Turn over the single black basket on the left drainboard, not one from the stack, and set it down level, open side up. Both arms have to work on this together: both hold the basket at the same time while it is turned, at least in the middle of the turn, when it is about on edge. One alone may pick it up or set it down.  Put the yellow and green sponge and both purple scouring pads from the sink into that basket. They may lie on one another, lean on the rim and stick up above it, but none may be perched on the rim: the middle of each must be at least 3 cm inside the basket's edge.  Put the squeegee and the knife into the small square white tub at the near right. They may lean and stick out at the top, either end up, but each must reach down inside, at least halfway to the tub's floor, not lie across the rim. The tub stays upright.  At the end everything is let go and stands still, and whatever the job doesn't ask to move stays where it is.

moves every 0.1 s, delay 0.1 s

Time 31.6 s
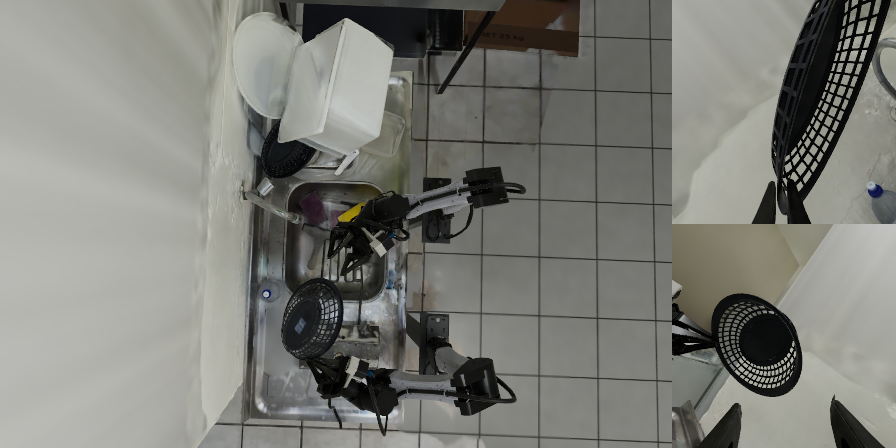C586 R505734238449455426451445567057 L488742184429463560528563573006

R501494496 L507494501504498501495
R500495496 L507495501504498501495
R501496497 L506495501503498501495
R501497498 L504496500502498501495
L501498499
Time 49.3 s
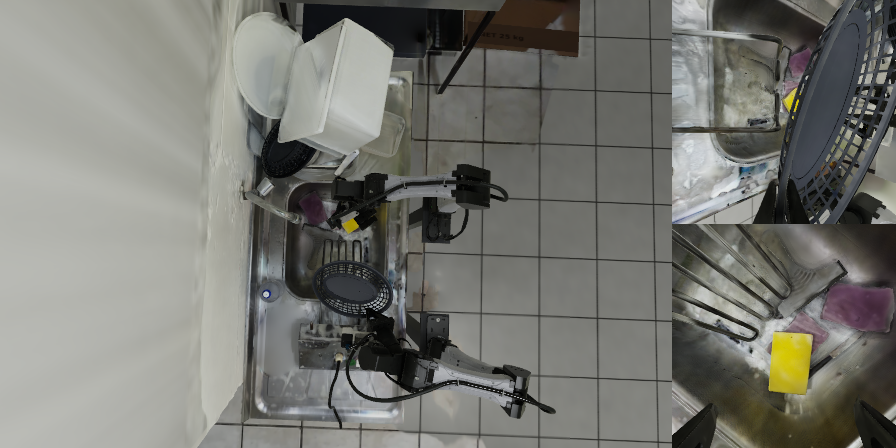C586 R517820277479594474440509580090 L528791207466574559498437578006

R508541507509504493500 L512526505502494484496
R511547507510504492500 L513528506503494483496
R512538506508504491500 L511525505502495486496
R511532505508503493500 L510521504501496488496
R507529505507503495500 L509519503500497490496
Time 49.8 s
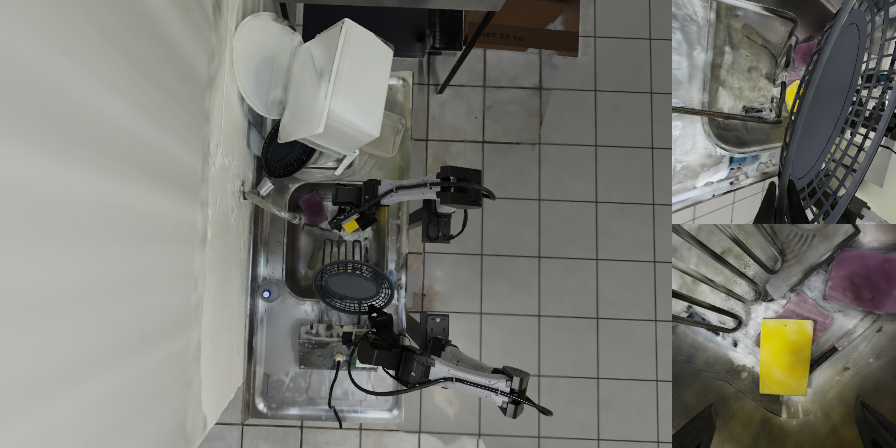C586 R519833279483597483442504582090 L530795209471575560485435574006

R509529504507503494500 L508518502500498490496
R510527504506503493500 L508519501500499491496
R508523503505503494500 L508518501500499492496
R507520503505502495500 L508518500499499492496
R507515502504502495500 L507517500499499493496
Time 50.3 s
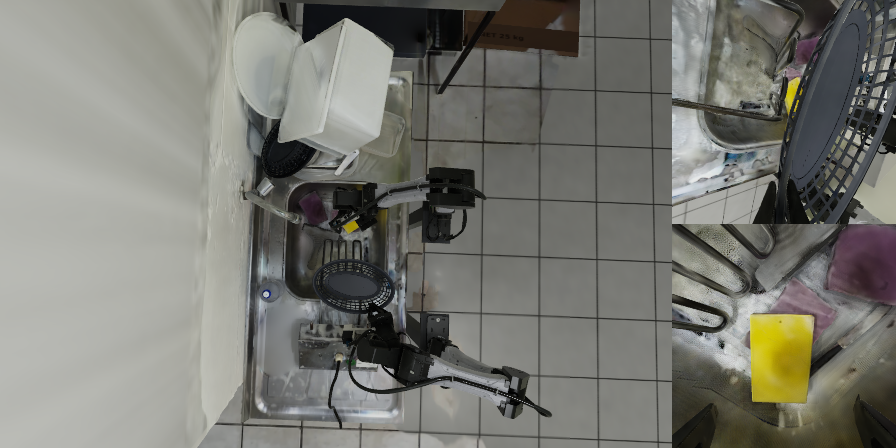C586 R520841280484598488444501583090 L531796210473575560481434573006

R507514501504502495500 L507516500499500494496
R506515501504502496500 L507516500499500494496
R506517501504502495500 L507516500499500494496
R507517502504502495500 L506512500499500495496
R506514502504502495500 L503507500499500497496
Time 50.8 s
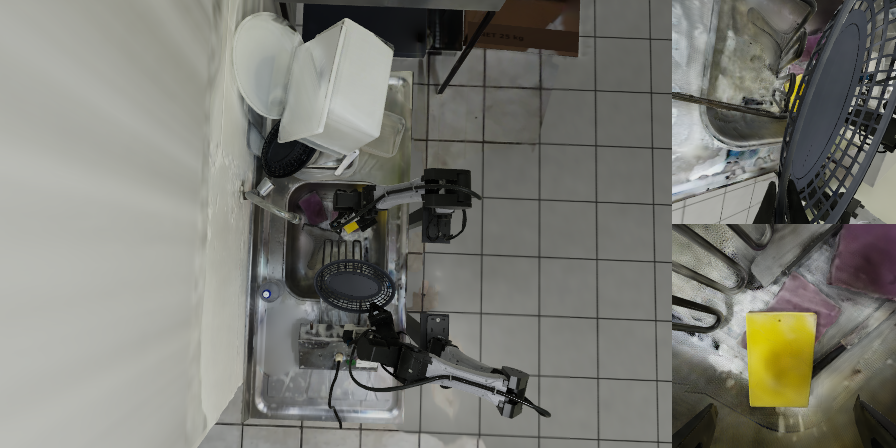C586 R520844280485598490444500583090 L532799210476576560478435573006

R506511502503502496500 L502503500
R505509501503502496500 L501502499
R505509501503501496500
R505508501502501496500
R505508501502501496500
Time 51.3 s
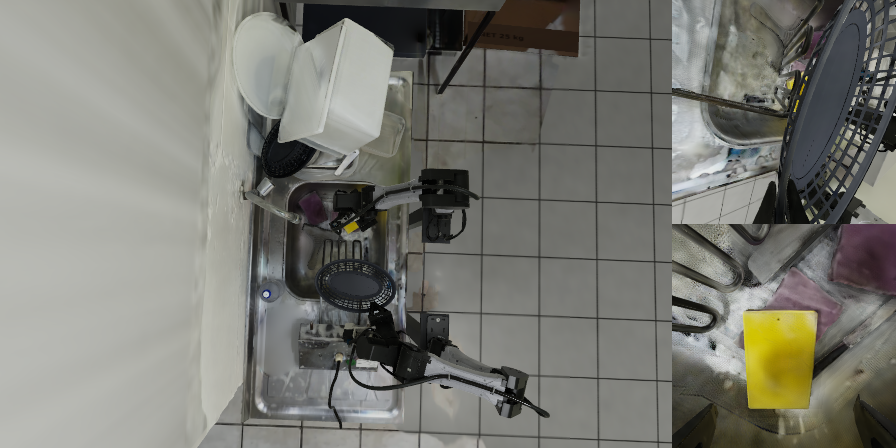C586 R521846280486599491445500583090 L532800210477577560477436573006

R504506500502501498500
R502503500
R501502500
R500501501
hold
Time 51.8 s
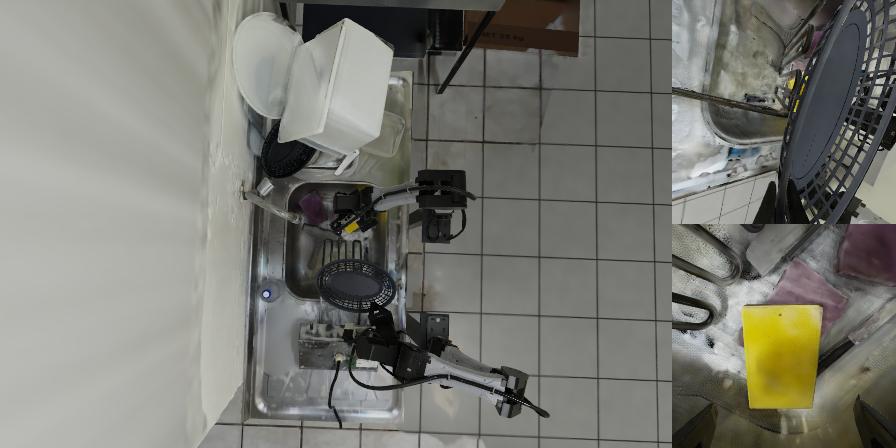C586 R522848281489599493446499584090 L532800210477577560477436573006

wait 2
R501505499
R501510499
R503521497
R504527496
R506526496500501498500
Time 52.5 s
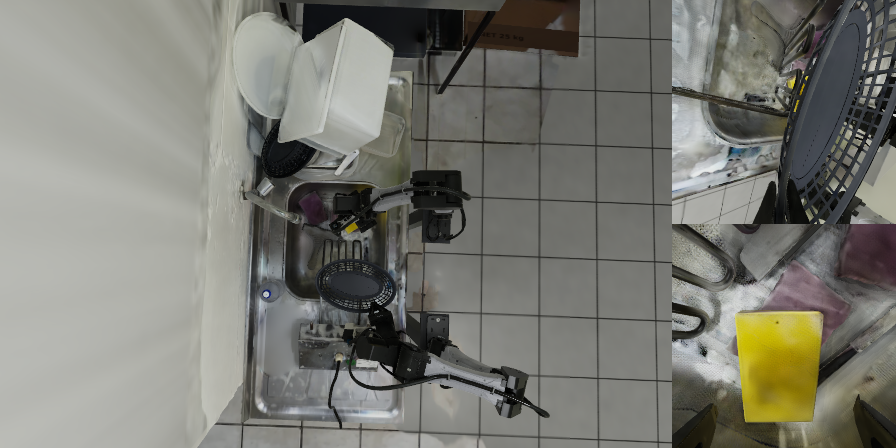C586 R521852280487599493446498584090 L532800210477577560477436573006

R505522497
R501517498
R501515499
R501512499
R502509499
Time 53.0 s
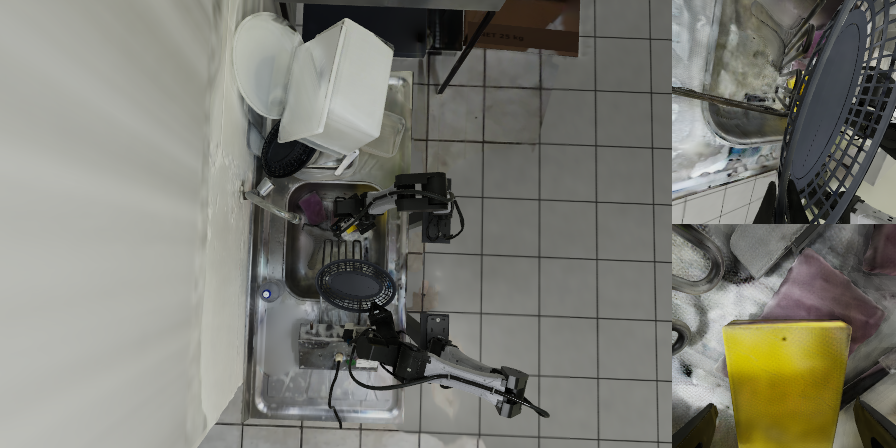C586 R522861279488599493446499584090 L532800210477577560477436573006

R501508499
R500508499
R500509499
R501507499
R501504499
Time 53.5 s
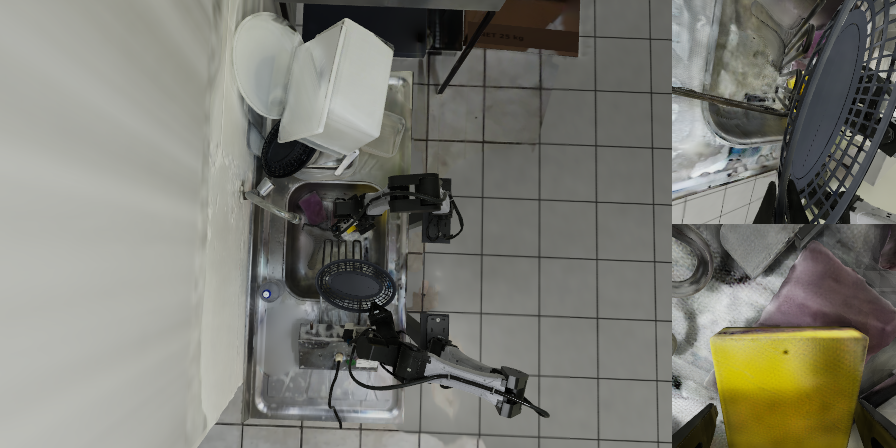C586 R522865279488599493446499584090 L532800210477577560477436573006

hold
R500501499500500499495
R500501499500500499495
R500501499500500500491
R499500500500500500491
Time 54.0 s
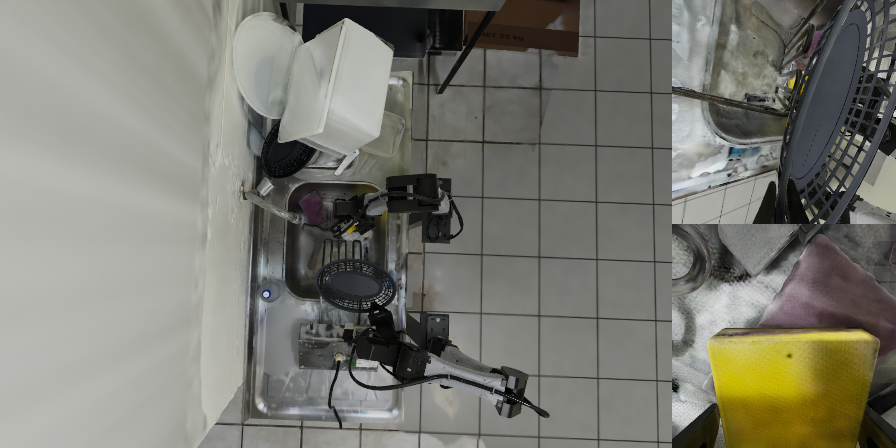C586 R522866279489599493446500584082 L532800210477577560477436573006

R499500500500500500491
R499500500500500500491
R499500500499500500491
R499500499499500500491
R499500499499500500491
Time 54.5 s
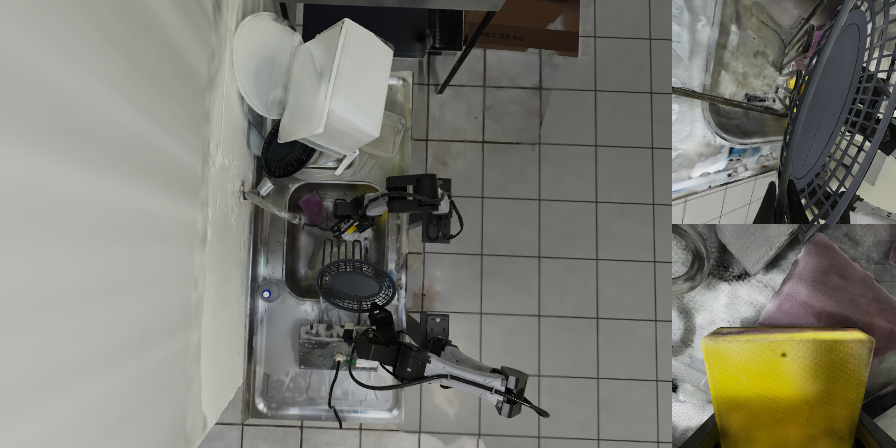C586 R522866279489599494447499584072 L532800210477577560477436573006

R499500499499500500495
R499500499499500500495
R499500499499500500495
R499500499499500500506
R499500499
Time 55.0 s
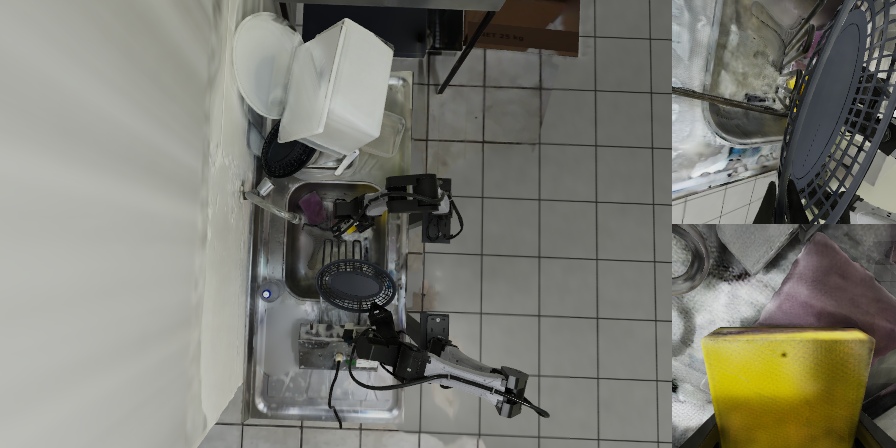C586 R522866279489599494447499584072 L532800210477577560477436573006

R499499500
R499493499
R499486499
R497466500
R494448501500500503500
R486431499500502508500
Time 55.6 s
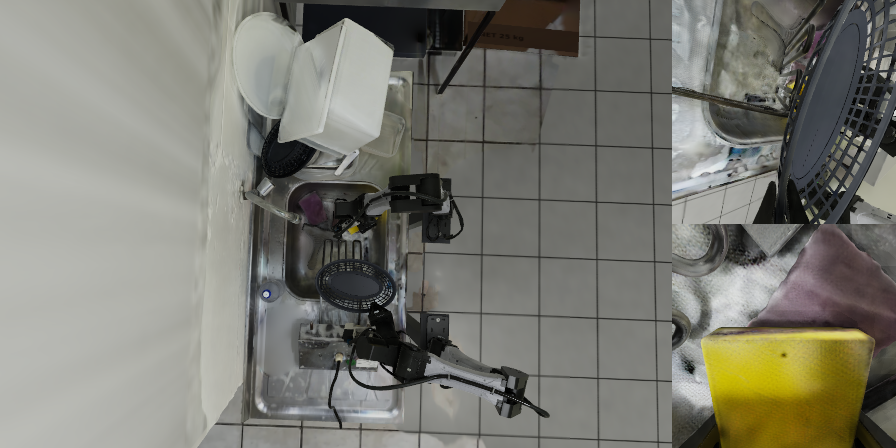C586 R526861279496600493446504584072 L532800210477577560477436573006

R481425497500504510500
R482423494500509510500
R483424490499513510500
R485424487499516510500
R486424487499518510500
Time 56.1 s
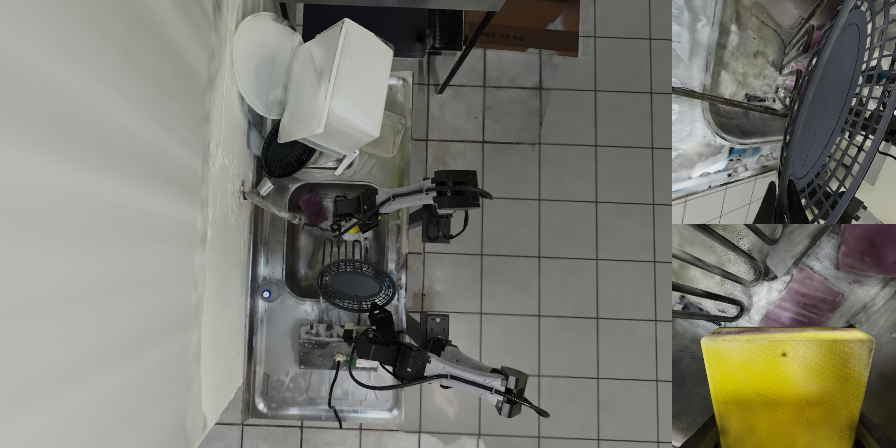C586 R524833276492599492453503588072 L532800210477577560477436573006

R487423488499519510500
R488423489499520510500
R488424489499521510500
R489424488499521510500
R490430478499521510500
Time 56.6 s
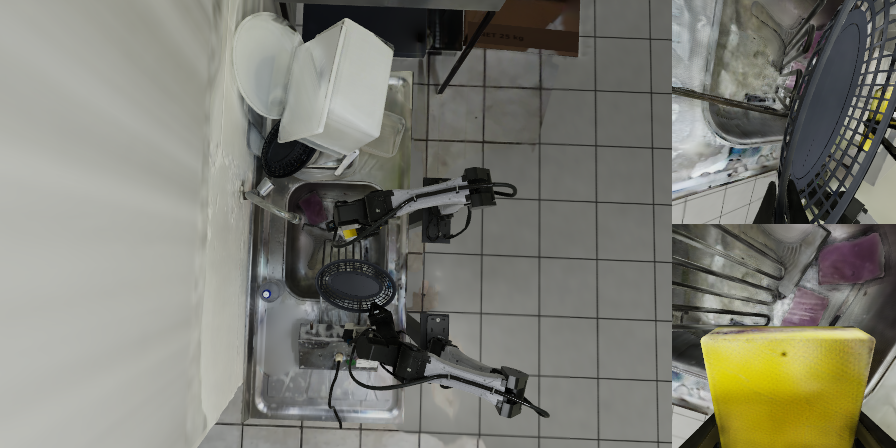C586 R521804269485599491472505596072 L532800210477577560477436573006

R490436467500521510500
R492458462500519508500
R492478463501518506500
R494489466502517503500
R495491479502513503500
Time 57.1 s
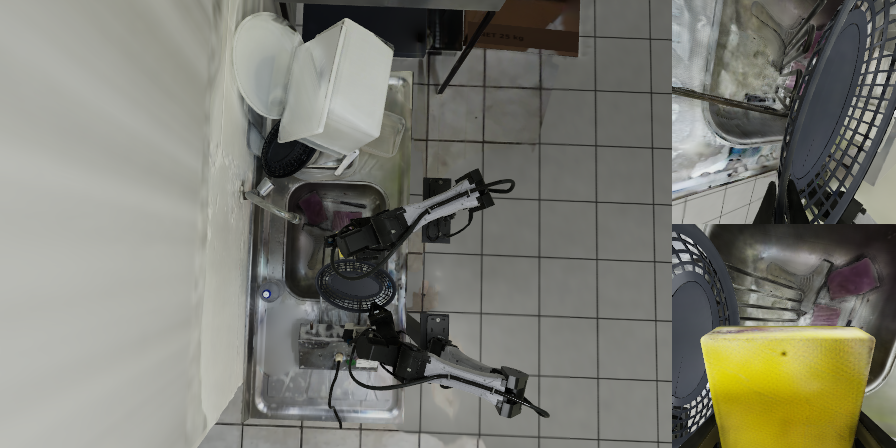C586 R519785252477597491488506599072 L532800210477577560477436573006

R493491478501512505500
R494491474501511506500
R494492465502510506500
R495493476502509505500
R494499478502509503500
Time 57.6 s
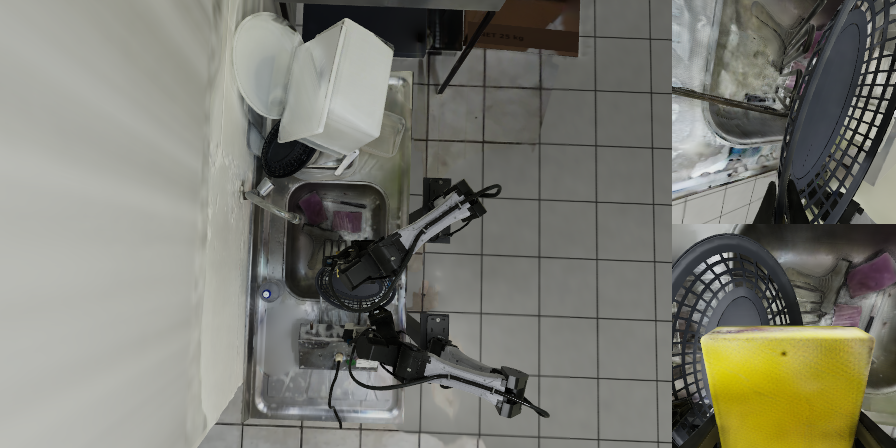C586 R518785238476597493497507600072 L532800210477577560477436573006

R494502478502509502500
R494504476501508502500
R496509484501506500500
R496509493501505500500
R496508496501503500500
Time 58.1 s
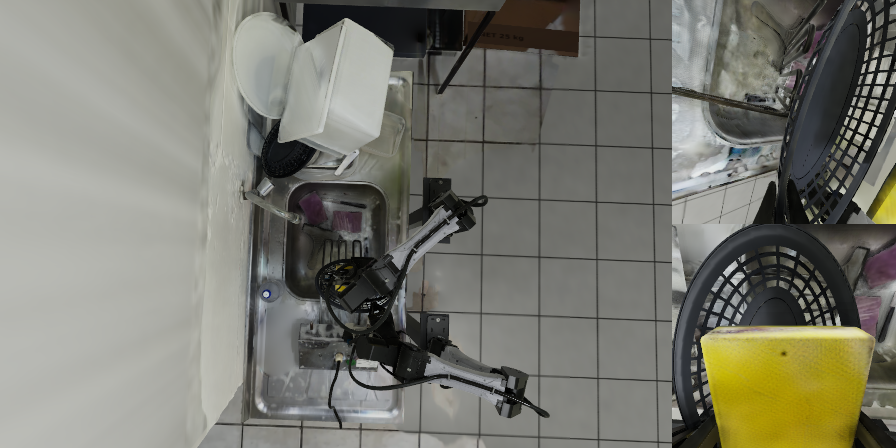C586 R518789228480598495504506600072 L532800210477577560477436573006

R497508495500502500500
R498507496
R499507497500501500500
R500508499501500499500
R501511500502500498500
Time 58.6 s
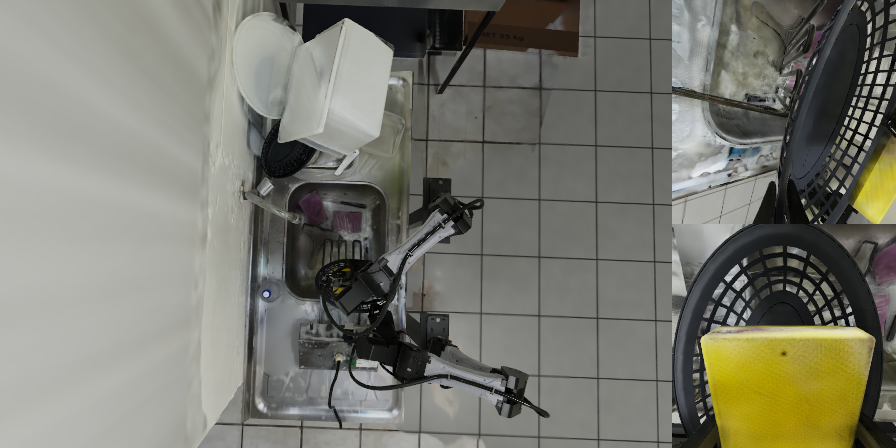C586 R517792226482598494506507600072 L532800210477577560477436573006

R501512500
R501510501502500499500
R501507502502500499517
R501505502502500500517
R500504503502500501510
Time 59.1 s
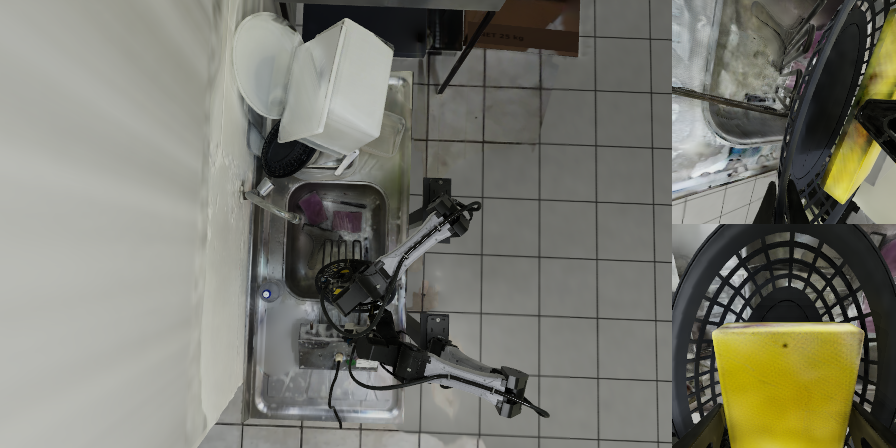C586 R517795225485599494506507600083 L532800210477577560477436574006

R500503504
R500503504
R500503504
R500501503
R499500503
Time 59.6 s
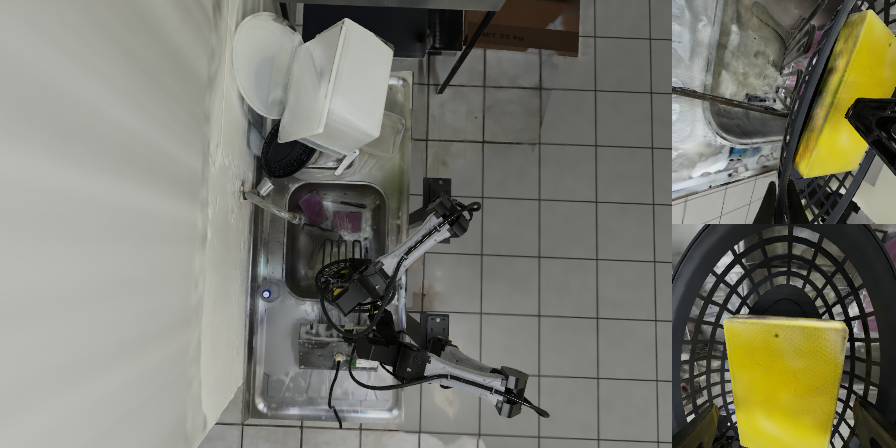C586 R517796225485599495506506600088 L532800210477577559477436574006

R499499502
R499498502
R500497501
R500497500
R501497500
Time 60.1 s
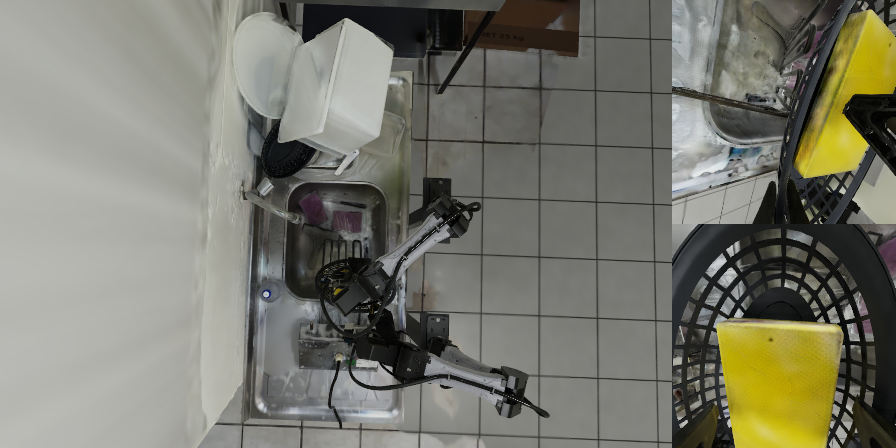C586 R517796226484599496506505600088 L532800210477577559477436574006

R501497500
R501498500
R500498500
R500498500
R500497500
R500498500
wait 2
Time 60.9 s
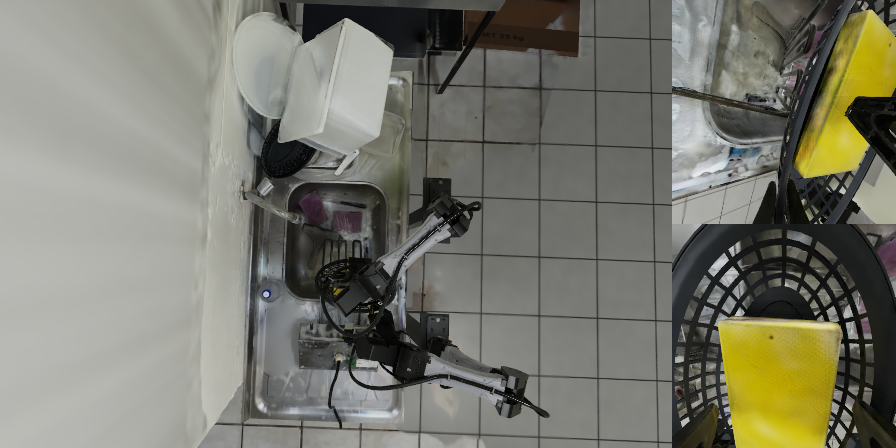C586 R517796226484599496506505600088 L532800210477577559477436574006

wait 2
R500494501500500501500
R500488502500501503500
R499473508500501507500
R499459513500501511500
R497462524500501511500
R496473534500501508500
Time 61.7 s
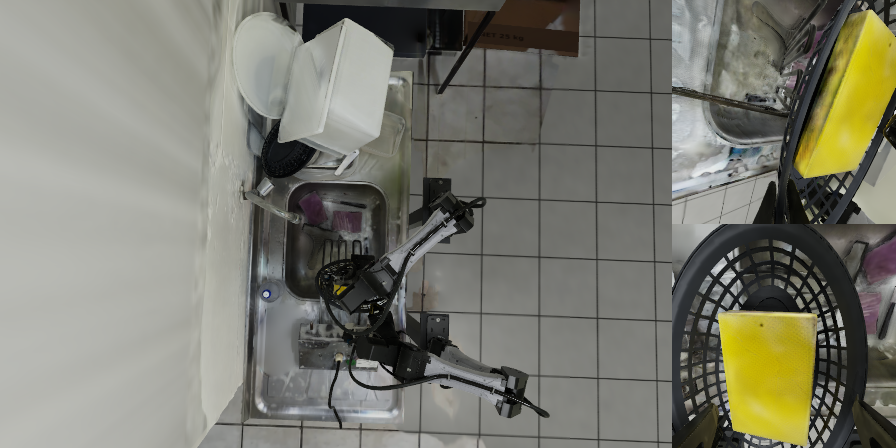C586 R518787229476597496506506600088 L532800210477577559477436574006

R497487541501500504500
R497500547503499500500
R498505546504498498500
R499505544503497498500
R500508541501496498500
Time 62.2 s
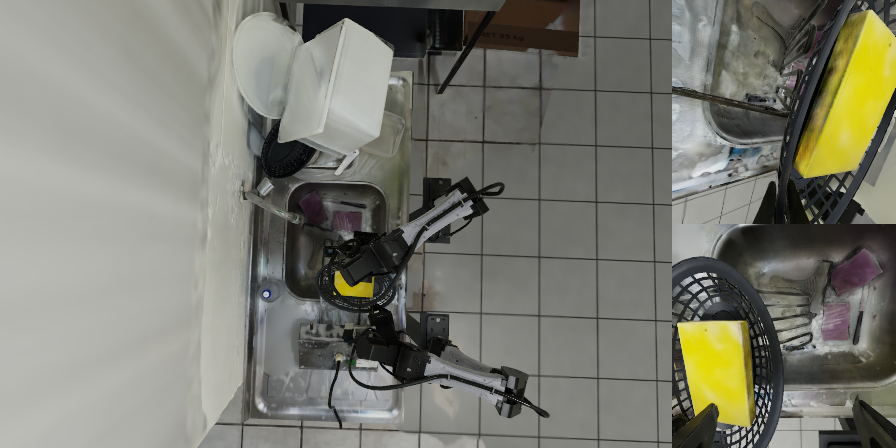C586 R517784246473596498510505599088 L532800210477577559477436574006

R500511540500495498500
R501514538500495497500
R501524532501495496500
R500532526501495496500
R500536523501495495500
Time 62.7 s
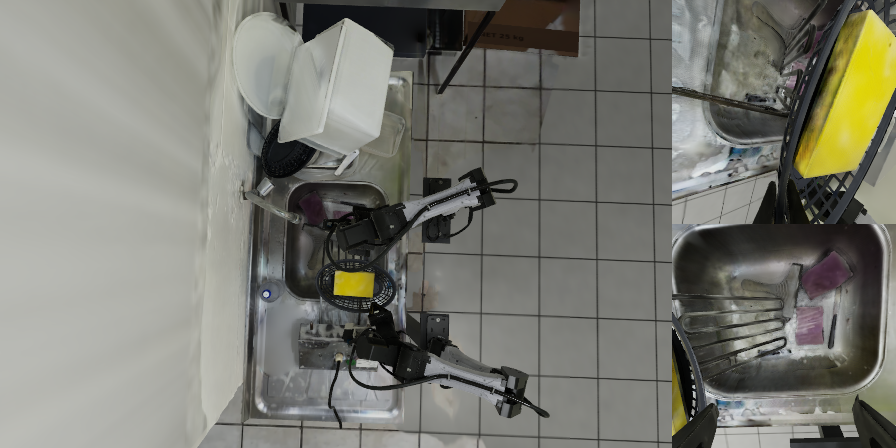C586 R516789262472596500511503599088 L532800210477577559477436574006

R500540518500495495500
R499541513500495495500
R500542510500496495500
R500544509500497495500
R500547510500498494500
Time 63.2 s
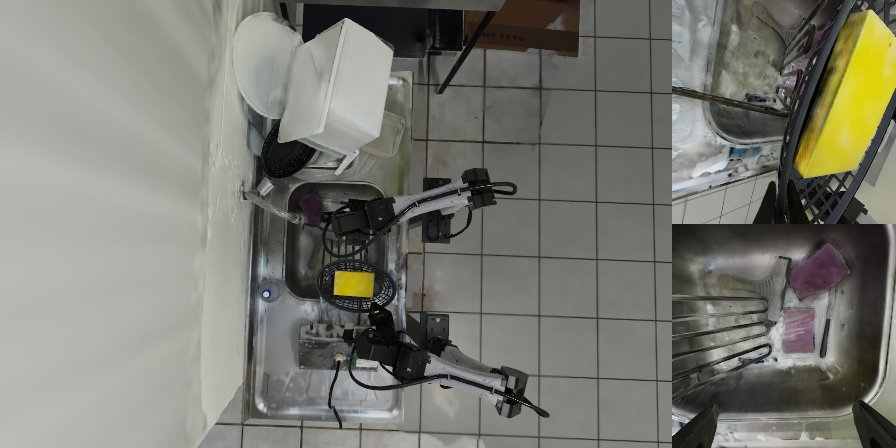C586 R514806269474596501508502600088 L532800210477577559477436574006

R501549510500498493500
R502551510500498493500
R504551508500498493500
R505551508500498492500
R507551507500498492500
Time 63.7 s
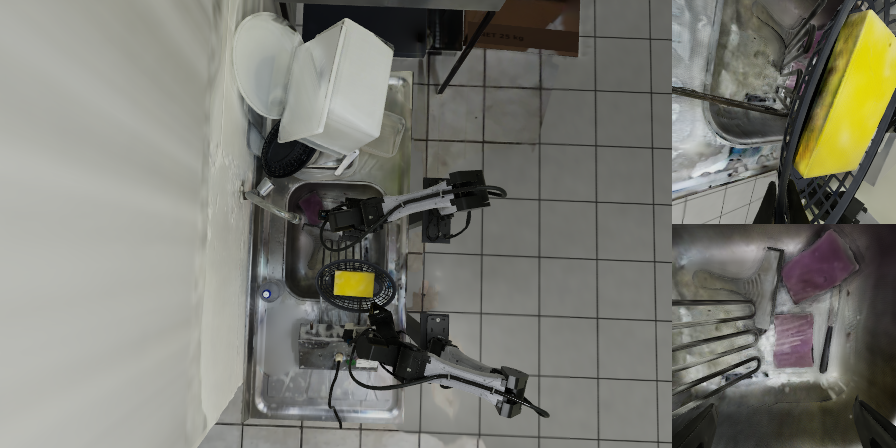C586 R513822272475597502508501600088 L532800210477577560477436574006

R508552507500498493500
R510549506500498493500
R510536505500498493500
R509531504500498494500
R506529503499499495500
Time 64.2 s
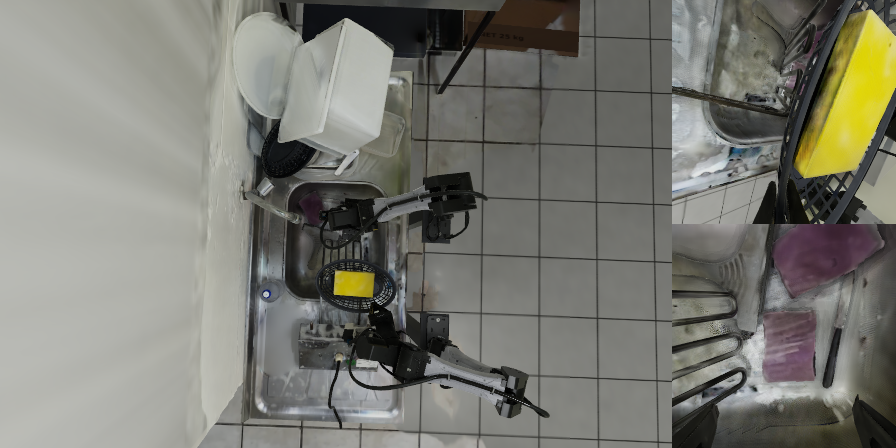C586 R514837274478598503508499600088 L532800210477577560477436574006

R509530504499499494500
R510528504499499494500
R509524503499499495500
R508521502499499495500
R508517502499499494500
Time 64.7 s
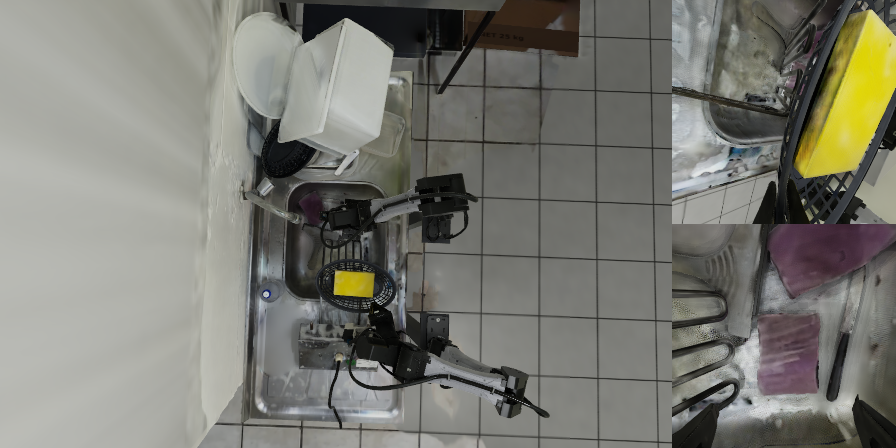C586 R514845275478598503508499600088 L532800210477577560477436574006

R507516502499499495500
R506517502499499495500
R507518503499499495500
R509519503499499495500
R508516503499499495500
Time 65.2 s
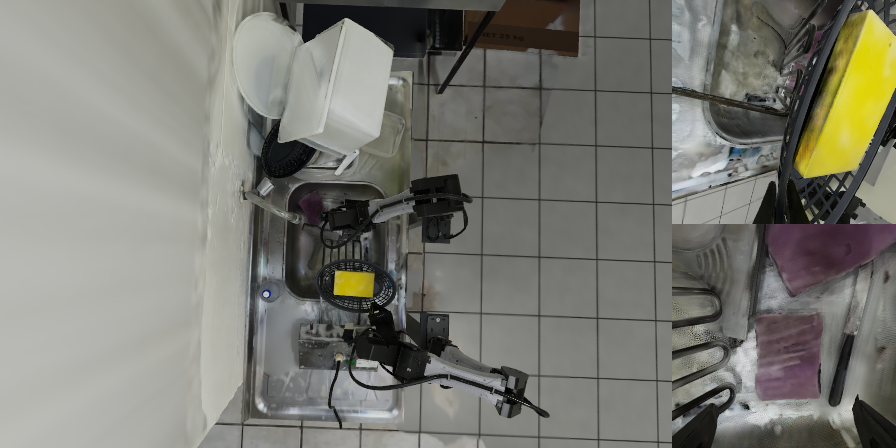C586 R514848275479598503508499600088 L532800210477577560477436574006

R508513502499499495500
R507511502499499496500
R506510502499499496500
R507510502499499496500
R506509502499499496500
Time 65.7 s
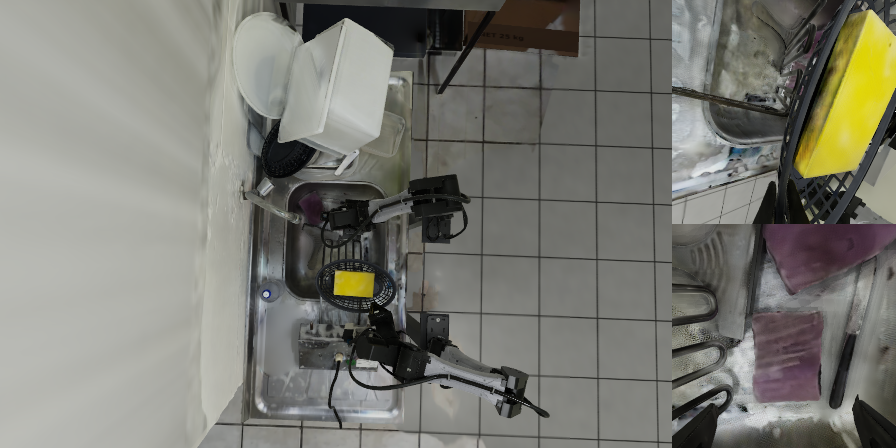C586 R515850276480598503507498600088 L532800210477577560477436574006

R505508501499499496500
R503505500
R502502499
hold
hold
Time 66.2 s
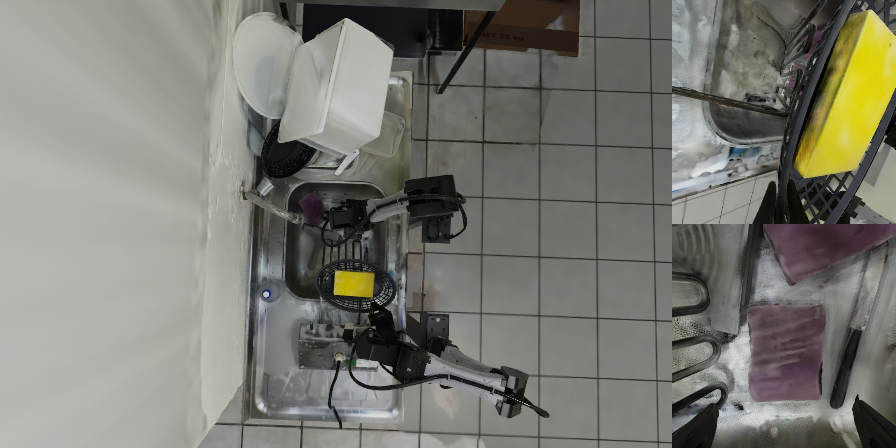C586 R516852276483599502506499600088 L532800210477577560477436574006

hold
R500504500
R499509501
R499520501500502500500
R500526502
R503525502
R503521502
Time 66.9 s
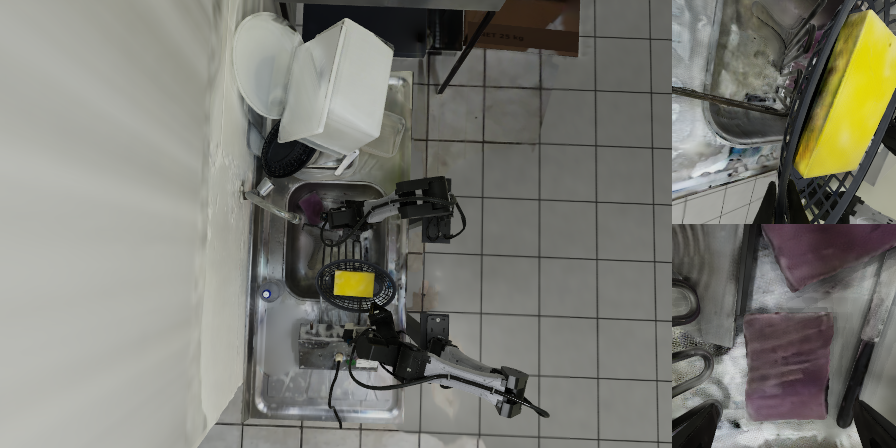C586 R515858276483598502507499600088 L532800210477577560477436574006

R500517501
R500515501
R501513501500502500500
R501510501
R501509501
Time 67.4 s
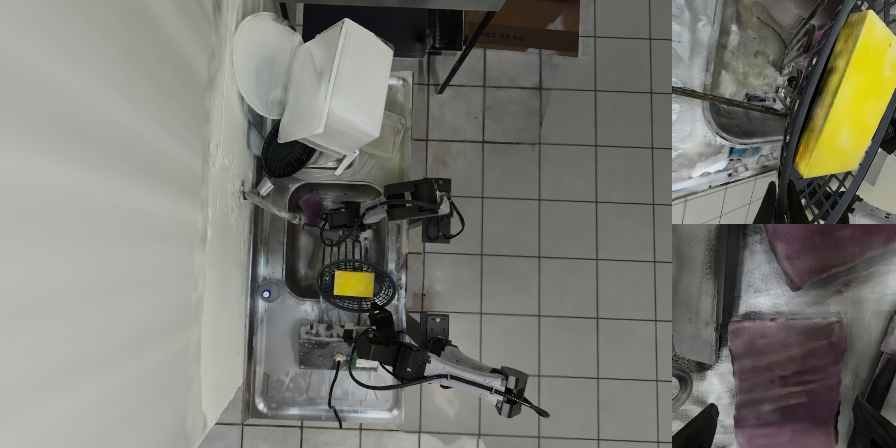C586 R515864276483599502507499600088 L532800210477577560477436574006

R500509501
R500510502
R500507501
R500504501
hold
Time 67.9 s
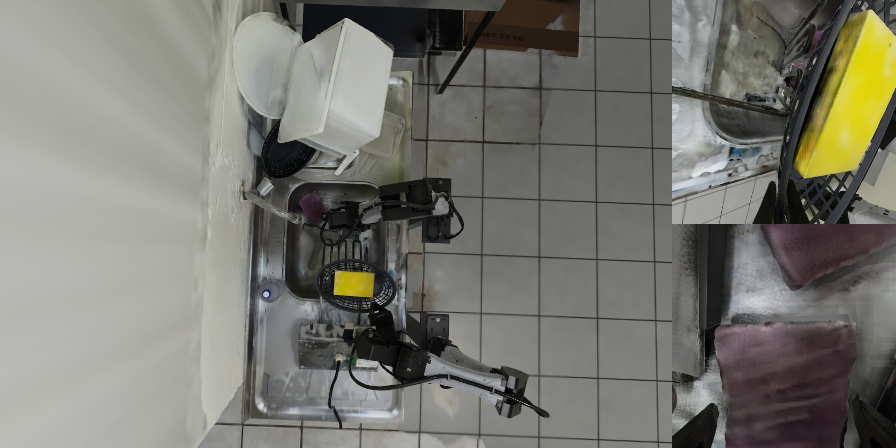C586 R515867276484599502507499600088 L532800210477577560477436574006

R499501500500502501495
R499501500500502500495
R500502500500502500491
R500502500500501500491
R499501500500501501491
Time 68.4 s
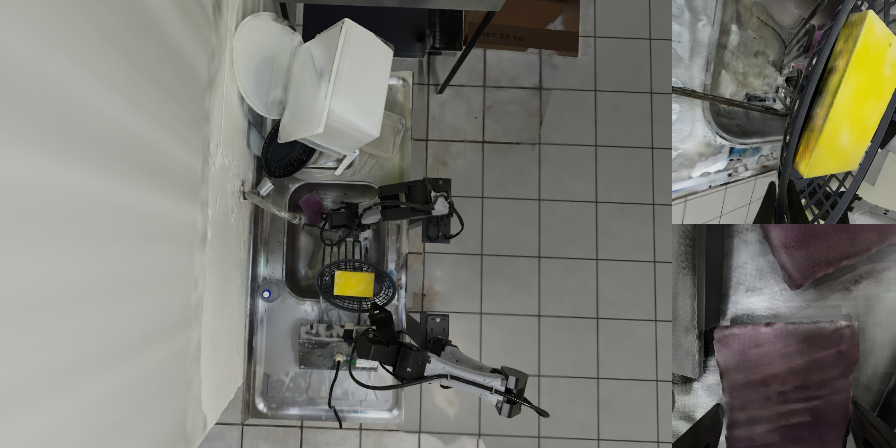C586 R515868276484599502507499600079 L532800210477577560477436574006

R499500500500501500491
R501501501500501500491
R501501500500501500495
R501500500501500500495
R501500500501500500495
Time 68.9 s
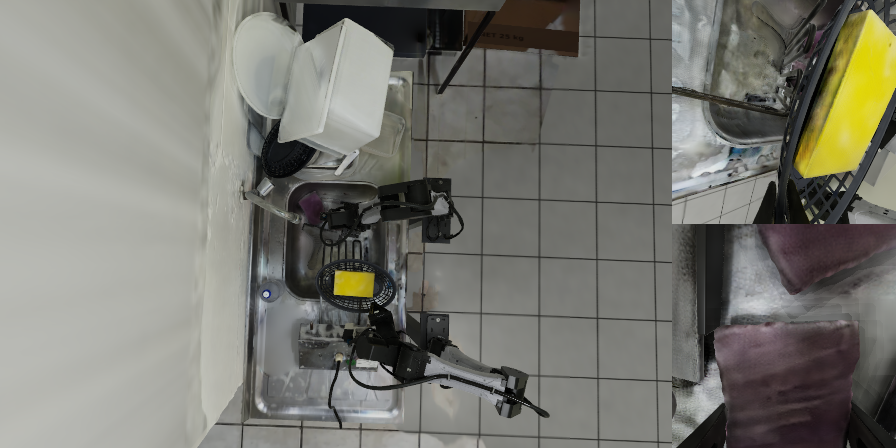C586 R515868276483599502509500600074 L532800210477577560477436574006

R501494500500500500506
R501487500
R500468500
R496449499
R488432497499500506500
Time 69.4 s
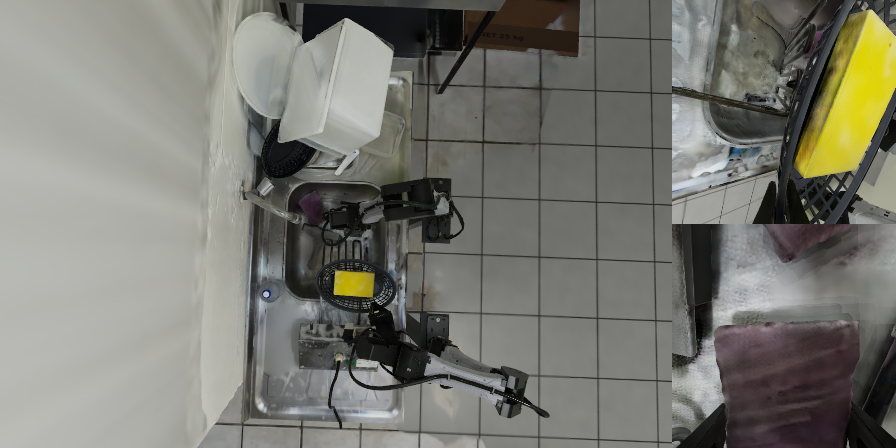C586 R519865277489599503509498600074 L532800210477577560477436574006

R481423495499500509500
R479420491498501511500
R481419489498502511500
R486420487498502511500
R487420485498502511500
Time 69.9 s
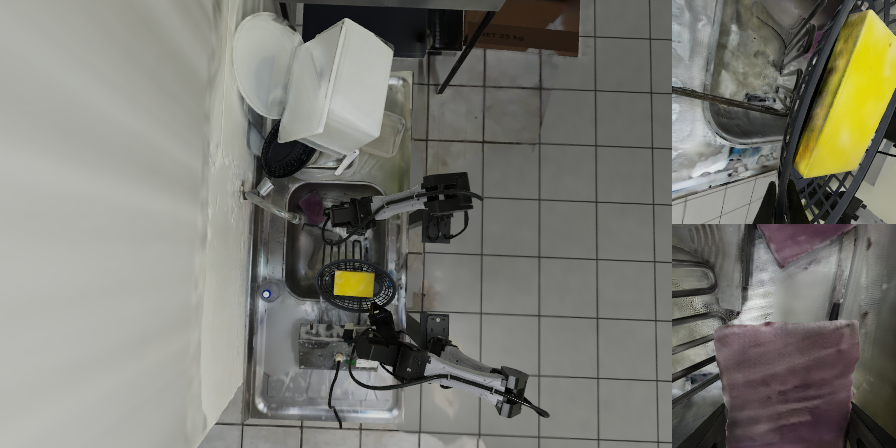C586 R520837276489599503511499599074 L532800210477577560477436574006

R488420485498502511500
R489419485498502511500
R490419486498503512500
R492418486498503512500
R493421479498503511500
